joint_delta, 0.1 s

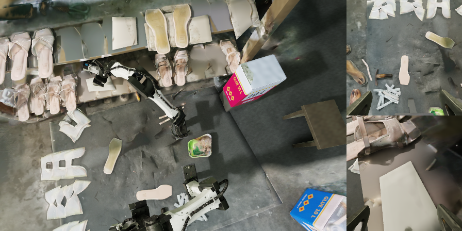R joints -45 131 102 -21 -24 -15, 459 -554 283, 70 -14 -70, -31 -94 -13, 93. L joints 13 77 99 -84 6 11, 278 230 514, 48 0 -88, -1 -100 0, 94. Camera 80 26 1294, -5 -23 -97, -98 19 0

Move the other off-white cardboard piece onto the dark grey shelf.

R494601636450458487501
